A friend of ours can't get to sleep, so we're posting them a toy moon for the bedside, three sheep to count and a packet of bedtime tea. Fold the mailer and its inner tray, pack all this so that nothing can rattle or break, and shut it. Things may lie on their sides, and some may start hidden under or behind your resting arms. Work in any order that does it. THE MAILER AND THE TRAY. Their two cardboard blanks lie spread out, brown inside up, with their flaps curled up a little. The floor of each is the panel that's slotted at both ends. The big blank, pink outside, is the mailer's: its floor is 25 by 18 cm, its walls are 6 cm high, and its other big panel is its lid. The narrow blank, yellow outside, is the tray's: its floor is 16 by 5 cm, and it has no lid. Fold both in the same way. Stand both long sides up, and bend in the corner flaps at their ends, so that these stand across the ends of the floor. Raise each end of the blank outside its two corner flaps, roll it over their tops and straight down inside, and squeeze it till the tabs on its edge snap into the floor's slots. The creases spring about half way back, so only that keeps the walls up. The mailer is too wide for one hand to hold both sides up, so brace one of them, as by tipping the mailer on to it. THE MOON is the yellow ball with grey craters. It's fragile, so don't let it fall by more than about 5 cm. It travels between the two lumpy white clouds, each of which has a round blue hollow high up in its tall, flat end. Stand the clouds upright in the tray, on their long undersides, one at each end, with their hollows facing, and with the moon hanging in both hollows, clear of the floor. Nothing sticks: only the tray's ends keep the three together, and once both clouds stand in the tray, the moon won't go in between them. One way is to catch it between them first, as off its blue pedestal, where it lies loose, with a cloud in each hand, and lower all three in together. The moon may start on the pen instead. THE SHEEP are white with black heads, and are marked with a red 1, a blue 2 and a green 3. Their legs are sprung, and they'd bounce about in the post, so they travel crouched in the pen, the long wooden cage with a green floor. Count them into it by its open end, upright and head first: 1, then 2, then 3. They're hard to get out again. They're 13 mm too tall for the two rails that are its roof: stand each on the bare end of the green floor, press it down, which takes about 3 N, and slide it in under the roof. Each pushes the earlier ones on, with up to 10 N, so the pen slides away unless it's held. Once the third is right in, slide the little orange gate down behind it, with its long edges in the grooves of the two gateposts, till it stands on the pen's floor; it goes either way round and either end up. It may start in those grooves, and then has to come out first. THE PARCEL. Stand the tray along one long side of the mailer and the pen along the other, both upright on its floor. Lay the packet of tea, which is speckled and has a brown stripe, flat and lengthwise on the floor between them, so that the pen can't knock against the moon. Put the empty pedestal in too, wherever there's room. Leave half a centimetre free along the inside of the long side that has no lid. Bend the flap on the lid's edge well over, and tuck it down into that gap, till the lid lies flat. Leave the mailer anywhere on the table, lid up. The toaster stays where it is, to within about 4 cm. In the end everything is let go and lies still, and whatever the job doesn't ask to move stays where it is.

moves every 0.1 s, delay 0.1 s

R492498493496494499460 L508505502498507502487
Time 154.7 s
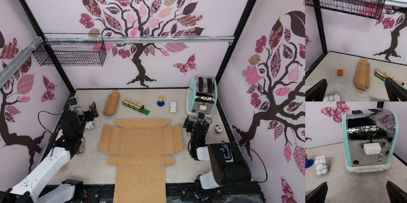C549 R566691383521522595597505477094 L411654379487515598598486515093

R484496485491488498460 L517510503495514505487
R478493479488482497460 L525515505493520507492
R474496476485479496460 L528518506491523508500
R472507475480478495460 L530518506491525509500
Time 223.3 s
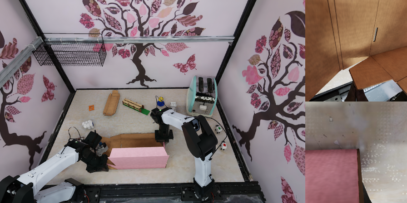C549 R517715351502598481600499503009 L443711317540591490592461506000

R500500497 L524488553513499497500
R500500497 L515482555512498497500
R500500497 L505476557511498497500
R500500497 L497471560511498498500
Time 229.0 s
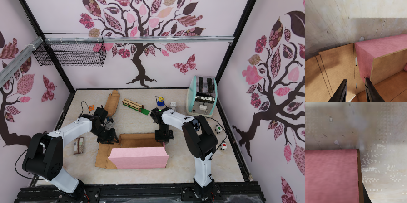C549 R517715351502598481600499503009 L443703349542591502591458503041

R500500497 L469490485499500505500
R500500497 L464495483498501506500
R500500497 L458494481499501506500
R500500497 L455495481499502505500
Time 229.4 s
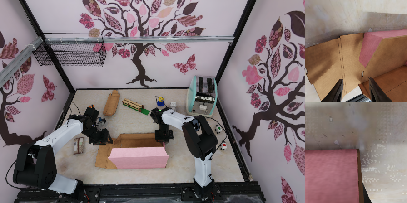C549 R517715351502598481600499503009 L433700345539592503592461505042

R500500497 L454500482499503505500
R500500497 L452505483498503505500
R500500497 L466505486498504504500
R500500497 L473515488499505504500
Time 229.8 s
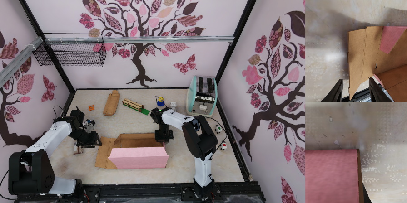C549 R517715351502598481600499503009 L420700341537593502593463507042

R500500497 L476525490499505503500
R500500497 L478526492500504503500
R500500497 L487530500501502503500
R500500497 L499536505503503503500
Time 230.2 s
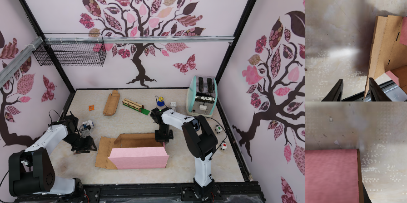C549 R517715351502598481600499503009 L416707337536593500593464506042

R500500497 L511524507502502502500
R500500497 L519507509503501502500
R500500497 L522486513504499502500
R500500497 L523476511503498501500
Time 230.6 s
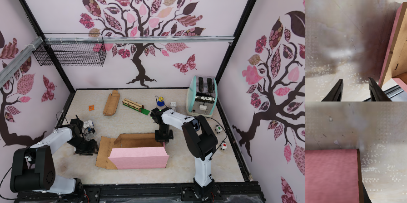C549 R517715350502598481600499503009 L421712337534594498594466502042

R500500497 L524470511503497500500
R500500497 L526469509502496500500
R500500497 L524477507500496499500
R500500497 L521484505500496499500
